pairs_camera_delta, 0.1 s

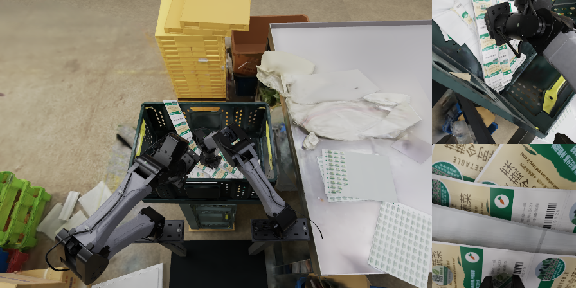R -29 110 1243, 0 49 87, 90 39 -21, 16. L -88 79 862, 35 7 93, 57 -81 -15, 80. Camera 1008, -1 -48 -88

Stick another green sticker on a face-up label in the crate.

R: position x=+1 y=-2 z=-2 rotation rx=+0.3 ry=+0.2 rz=-0.1 grip=-1 | L: grip=-3
